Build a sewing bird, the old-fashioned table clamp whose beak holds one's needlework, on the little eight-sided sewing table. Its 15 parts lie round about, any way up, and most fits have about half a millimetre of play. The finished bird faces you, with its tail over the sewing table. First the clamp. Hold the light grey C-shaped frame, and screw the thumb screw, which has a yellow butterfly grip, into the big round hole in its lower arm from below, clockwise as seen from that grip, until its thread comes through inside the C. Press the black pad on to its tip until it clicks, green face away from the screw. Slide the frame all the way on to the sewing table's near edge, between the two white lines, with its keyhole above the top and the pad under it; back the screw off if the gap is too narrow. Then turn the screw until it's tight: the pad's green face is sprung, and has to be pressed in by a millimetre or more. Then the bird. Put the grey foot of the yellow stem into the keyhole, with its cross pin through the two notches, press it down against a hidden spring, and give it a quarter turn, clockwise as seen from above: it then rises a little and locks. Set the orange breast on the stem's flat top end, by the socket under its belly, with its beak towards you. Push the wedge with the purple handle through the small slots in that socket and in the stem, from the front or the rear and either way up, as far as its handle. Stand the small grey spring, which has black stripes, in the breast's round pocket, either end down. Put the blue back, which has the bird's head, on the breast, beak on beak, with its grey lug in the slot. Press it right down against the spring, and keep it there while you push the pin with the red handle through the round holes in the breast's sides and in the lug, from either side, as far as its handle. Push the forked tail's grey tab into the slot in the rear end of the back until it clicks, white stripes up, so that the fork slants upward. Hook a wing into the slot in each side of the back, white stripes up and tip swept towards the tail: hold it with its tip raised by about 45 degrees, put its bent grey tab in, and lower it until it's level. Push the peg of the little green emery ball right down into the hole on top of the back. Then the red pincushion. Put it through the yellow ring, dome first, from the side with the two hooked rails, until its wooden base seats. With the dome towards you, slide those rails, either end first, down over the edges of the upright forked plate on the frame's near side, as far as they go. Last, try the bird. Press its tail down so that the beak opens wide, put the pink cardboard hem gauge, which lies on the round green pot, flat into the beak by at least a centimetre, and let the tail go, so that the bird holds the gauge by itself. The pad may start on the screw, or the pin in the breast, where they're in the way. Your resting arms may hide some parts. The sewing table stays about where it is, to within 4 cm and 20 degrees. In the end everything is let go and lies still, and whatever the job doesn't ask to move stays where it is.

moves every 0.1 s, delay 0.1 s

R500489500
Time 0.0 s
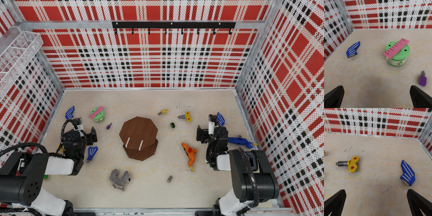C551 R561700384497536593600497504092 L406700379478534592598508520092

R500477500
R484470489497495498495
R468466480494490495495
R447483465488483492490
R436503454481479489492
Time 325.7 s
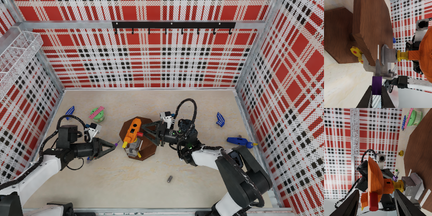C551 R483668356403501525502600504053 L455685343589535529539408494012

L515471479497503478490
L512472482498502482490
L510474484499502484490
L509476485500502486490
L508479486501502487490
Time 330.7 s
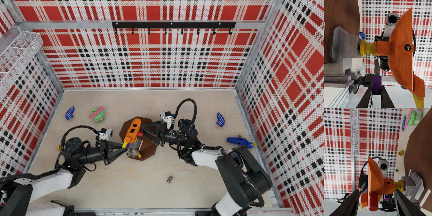C551 R483668356403501525502600504053 L468676340596504526503400505012

L500495501504500500490
L500495501504500500490
L500495501504500500490
L500495501504500500490
L500496501504500500490
L500496501503500500490
L500496501
L500497501
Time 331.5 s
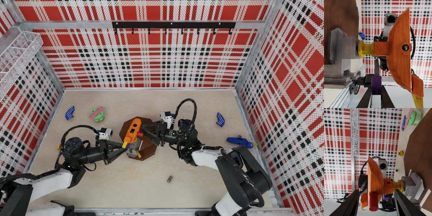C551 R483668356403501525502600504053 L468675340596503526503400503012

L500497501
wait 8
L500500500
hold
L501500501
hold
hold
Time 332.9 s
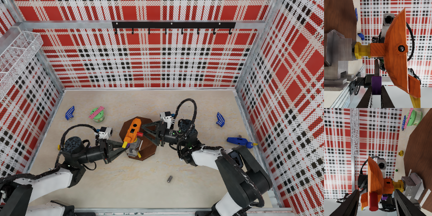C551 R483668356403501525502600504053 L468674340596503526503400501012

L501502501
L501502500
L501502500
L500502500
L500502500
L500502501
L501503500
L501502500
L500503500
L500503500
L500502500
L501502500
L501503500
L501503500
L500502500
L500502500
L500503500
L501503500
L501502500
L500502500
L500503500
L501502500
L501502500
L500502500
L500503500
L501502500
L501502500
L501503500
L500502500
L500502500
L501502501
L501502500
L501502501
L500503501
L500503501
L501503500
L501503500
L500503500
L500503500
L501503500
L501503500
L500503500
L500503500
L501503500
L501503500
L500503500
L500503500
L501503500
L500503500
L500503500
L500503500
L501503500
L501503500
L500503500
L500503500
L500503500
L501503500
L501503500
L501503501
L501503501
L501503501500501501490
L501502502
L501502501
L501502501
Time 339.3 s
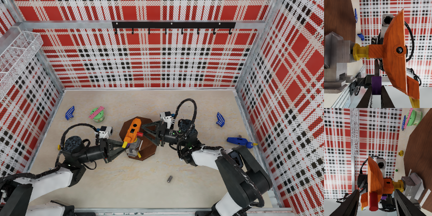C551 R483668356403501525502600504053 L469674341596503526503400500012

L501503500
L501503500
L501503500
L501503500
L501503500
L501502499
hold
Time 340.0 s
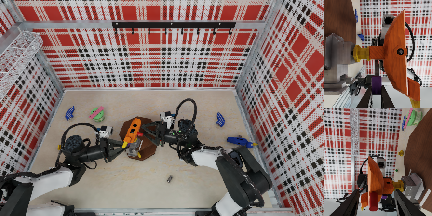C551 R483668356403501525502600504053 L469675341596503526503400500012

hold
hold
hold
L501500500500501499490
L501500501501502499490
L501500502
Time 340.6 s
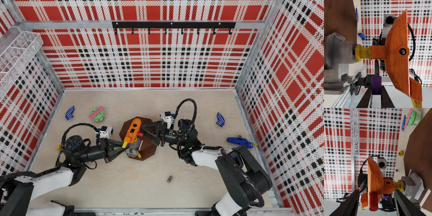C551 R483668356403501525502600504053 L469675341597504525503400501012

L500498503501502499490
L498497503
L497496504
L496496503
L495496503
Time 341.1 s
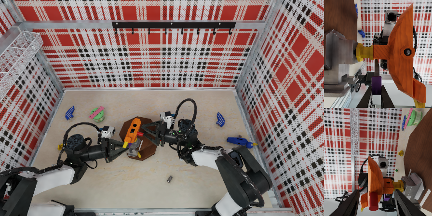C551 R483668356403501525502600504053 L470676341598504521503400502012

L495496504
L495497504
L495497504
L495497504
L497496504502496499490
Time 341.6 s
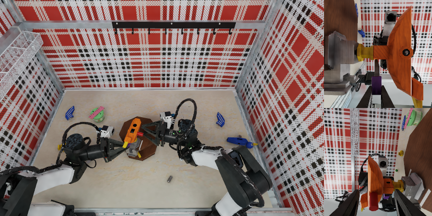C551 R483668356403501525502600504053 L469676341598504521503400502012

L499496503502495499490
L500496503502492499490
L500496504502490499490
L500497504502488499490
L499498505501487499490
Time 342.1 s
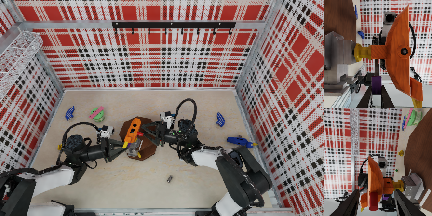C551 R483668356403501525502600504053 L470675341597503524503400500012

L498499505500487499490
L498499506500487499490
L497500506500487499490
L497501506499486498490
L497501506499486498490
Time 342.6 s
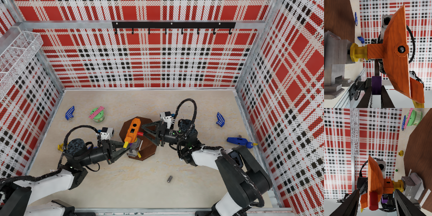C551 R483668356403501525502600504053 L471674340595503532503400499012

L497501507499486498490
L496500508499487498490
L496500509499488498490
L496500511499489499490
L496500513500490499490
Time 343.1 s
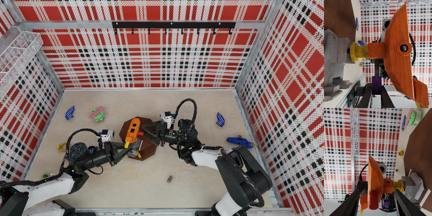C551 R483668356403501525502600504053 L473675340592503538503400499012

L495500516500491499490
L495499518500492499490
L496498519500493498490
L496494518501494498490
L496493518502494498490
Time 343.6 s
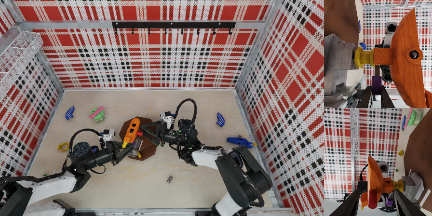C551 R483668356403501525502600504053 L474677343591505540505400501012

L496492517502494497490
L495493515502494497490
L494493512502494497490
L493492510502495497490
L493492510502495498490
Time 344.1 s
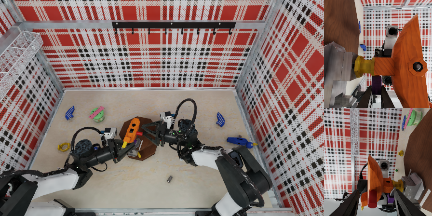C551 R483668356403501525502600504053 L475677345591505541504400501012

L493492510502495498490
L493492510502494498490
L494492510502494498490
L493492510502494498490
L493492510502494498490
L493492510502494498490
L493492510502494498490
L493492510502494498490
L494492510502494498490
L494492510502495498490
L494492509502495498490
L494493509502495498490
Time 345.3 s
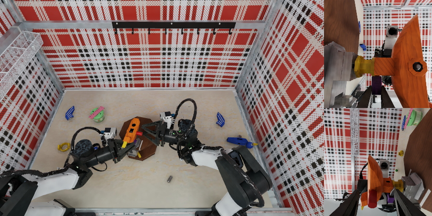C551 R483668356403501525502600504053 L475677345591505541504400502012

L494493509503495498490
L494492509503495498490
L494492509503495498490
L494493509503495498490
L494493509503495498490
L494493509503495498490
L495493504503494497490
L495494500503494497490
L496494495503494496490
L496495491503493496490
L496496487503494495490
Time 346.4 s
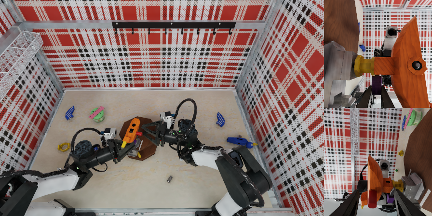C551 R483668356403501525502600504053 L475676344590503543502400502012

L497498484502495496490
L498500483501495496490
L498502482500495497490
L493503483499489497490
L488504484498483498490
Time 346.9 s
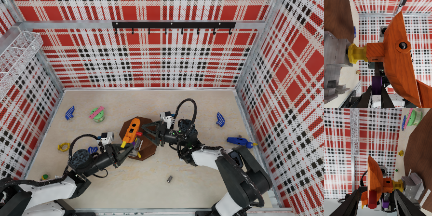C551 R483668356403501525502600504053 L474674340586497551497400498012

L482505490497478499490
L482510495495479501490
L485512500495483502490
L490512503496489502490
L495512505497493503490
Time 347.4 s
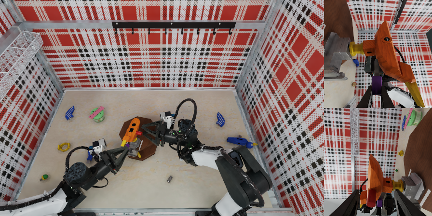C551 R483668356403501525502600504053 L469672337572495569495400498012

L500512504498498503490
L506511502498503503490
L509508498499506502490
L512503496500508501490
L515500495501511500490
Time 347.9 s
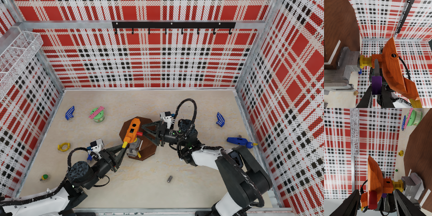C551 R483668356403501525502600504053 L467674341567498574497400500012

L514501493500510501490
L513502491500510501490
L512502488500509501490
L511503488500509501490
L510503489500508501490
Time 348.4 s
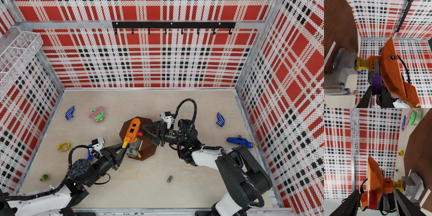C551 R483668356403501525502600504053 L468674343568497573496400499012

L510503489500508501490
L510504489500508501490
L510505489499508501490
L510505489499508502490
L510506490499508502490
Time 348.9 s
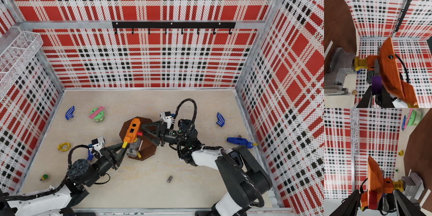C551 R483668356403501525502600504053 L468673342569496573496400498012

L510506490499508502490
L510506490499508502490
L510506489499508502490
L510506489499507502490
L510506490499507502490
L510506490499507502490
L510506490499507502490
L510506490499507502490
L510506490499507502490
L510506490499507502490
L510506490499507502490
L510506490499507502490
L508506491499506502490
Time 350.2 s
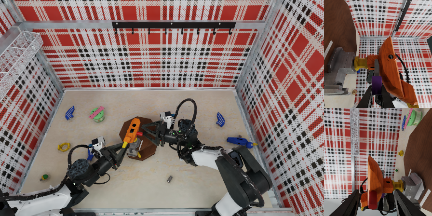C551 R483668356403501525502600504053 L469673342570496572496400498012

L507506493499505502490
L504506495499504502490
L503506496499503502490
L502505497
L501505498
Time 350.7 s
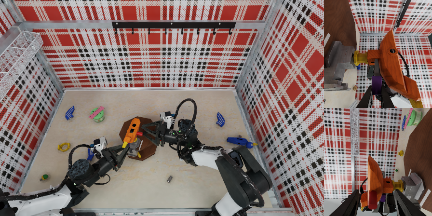C551 R483668356403501525502600504053 L470673341572496569496400499012

L501505498
L501505498
L501505498
L500505499
L500505499
L501505498
L501505498
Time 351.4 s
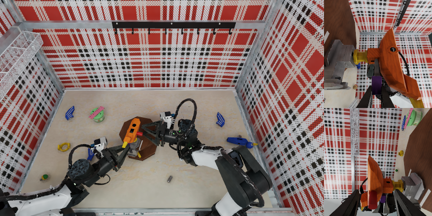C551 R483668356403501525502600504053 L471673340573496568496400499012

L500505499
L500505499
L500505499
L500505499
L500505500
L500505499
L500505499
L500505499
L500505499
L500505499
L500505499
L500505499
L500505499
L500505499
L500505499
L500505499
L500505499
L501505499
L500505499
L500505499
L500505499
L501505499499501502490
L502505500499503502490
L504505500499504503490
L505504500499505503490
L504502500500504502490
L503502500500503501490
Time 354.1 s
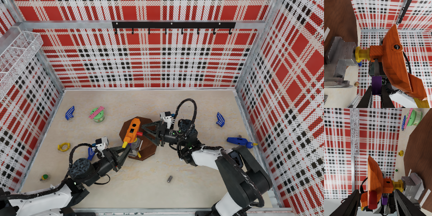C551 R483668356403501525502600504053 L472674340576498565497400499012

L502503500
hold
hold
L499498501
L499498501
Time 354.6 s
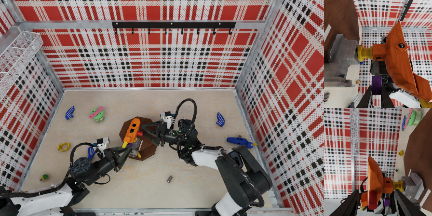C551 R483668356403501525502600504053 L472675340577499564499400501012

L500497500
L500497500
L500498500
L500497500
L500497500
L500497500
L500497500
L500497500
L500497500
L500497500
L500497500
L500498500
L500498500
L500498500
L500498500
L500498500
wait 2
L500498501
L500497501
L500497501
L500498501
L500499501500501500490
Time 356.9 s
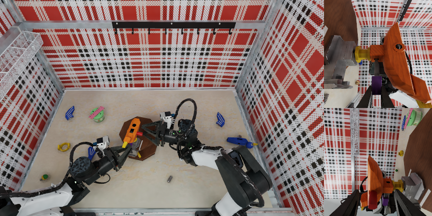C551 R483668356403501525502600504053 L472674340577498564498400500012

L500500502500502500490
L501500502
L502501502500502501490
L502501502
L503501501500502500490
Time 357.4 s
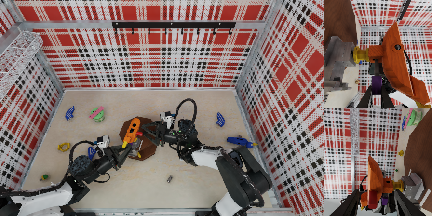C551 R483668356403501525502600504053 L472674341578498562498400500012

L503501501500503500490
L503500501
L502500500
L502500499
L502500499
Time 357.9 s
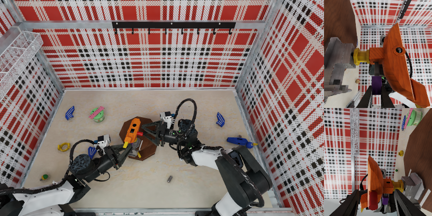C551 R483668356403501525502600504053 L473674341579498561498400500012

L502500499
L502500499
L502500499
L502500499
L502500499
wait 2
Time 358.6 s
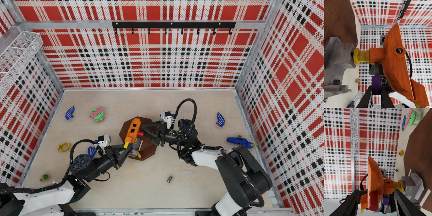C551 R483668356403501525502600504053 L473674341579498561498400499012

L501500500500502501490
L500500501
L500500500500503502490
L499500501500504503490
L499500501500504503490
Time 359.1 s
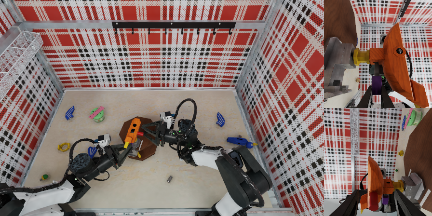C551 R483668356403501525502600504053 L473674342581499559499400500012

L499501500500504503490
L499501500501503503490
L498501500501503502490
L498501500500502502490
L499500501500502502490
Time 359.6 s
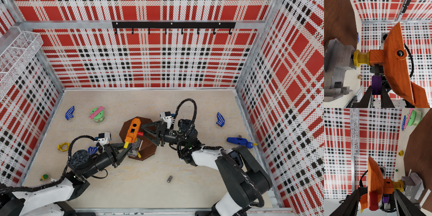C551 R483668356403501525502600504053 L472674342584501555501400499012

L499501502
L499501503500502501490
L499501504
L500501505
L500500505
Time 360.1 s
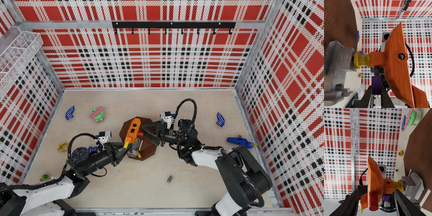C551 R483668356403501525502600504053 L472675343585502552502400500012

L500500505
L500500505
L500500506
L500500506
L500500506
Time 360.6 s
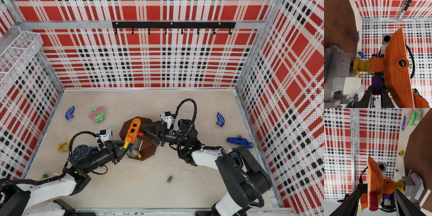C551 R483668356403501525502600504053 L473675346585502552502400500012

L500500505
L500500505
L499500505
L499500505
L499500505
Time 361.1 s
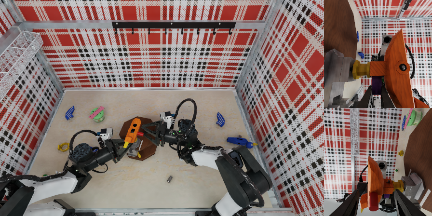C551 R483668356403501525502600504053 L473675346586501551502400500012

L499500505
L499499505
L499499505
L498500505
L498500506
L498500506
L498500505
L499500503500499500490
L500500501
L500501501500499500514
L500503501500499500511
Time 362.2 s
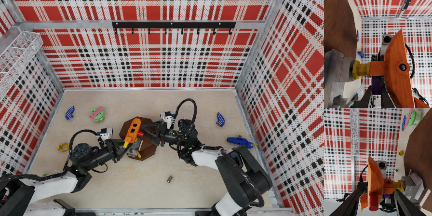C551 R483668356403501525502600504053 L473675346586501551502400499013

L499503502500499500509
L499499501
L494500499
L490501496
L485502493
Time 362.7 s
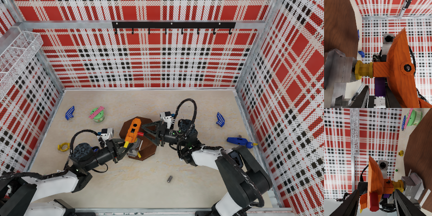C551 R483668356403501525502600504053 L473676346587502549502400500023

L482503490
L485504491
L487505492
L488507493
L486508492498498501500
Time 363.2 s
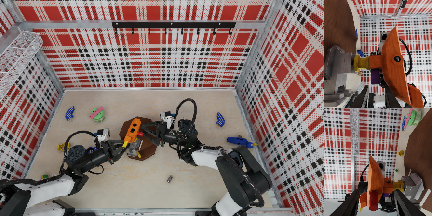C551 R483668356403501525502600504053 L469674344587498549500400497023

L487511492497498502500
L488514492495498502500
L488516493495498502500
L490517494494498502500
L492517496494498503500
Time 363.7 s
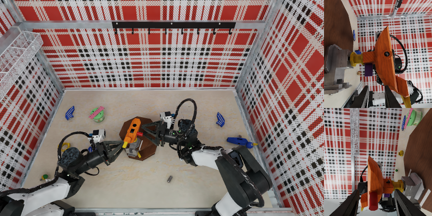C551 R483668356403501525502600504053 L466672342587496549499400494023

L495517497494498502500
L495517498494498502500
L495517498494497502500
L495517499494497502500
L495517499494497502500
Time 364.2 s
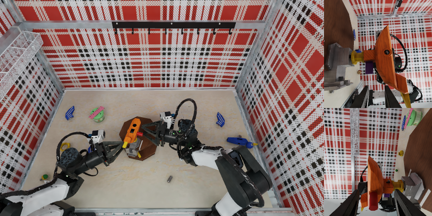C551 R483668356403501525502600504053 L465672341587497548499400494023

L495516499494497502500
L495516499494497502500
L495516499494497502500
L495516499494497502500
L495516499494497502500
L496514500495497502500
L497509501497497501500
L498504502
L498502501
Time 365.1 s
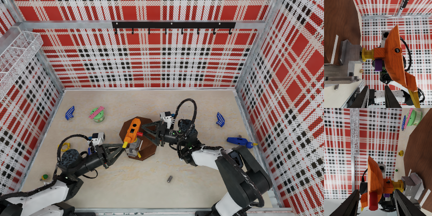C551 R483668356403501525502600504053 L465676340587500549501400499023

L499501501
L499501501
hold
R516499496500500499490
R531499492500500499490
R543504486497500495492
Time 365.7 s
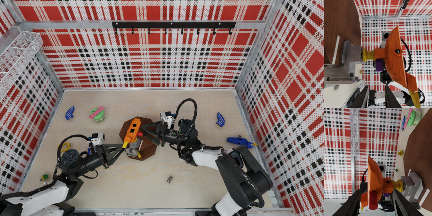C551 R487668356403502526503600503043 L465676341587501550501400499023

R543507480494498491500
R531514477491497486500
R521523477487496482500
R514533478483497478500
R512534481481498476500
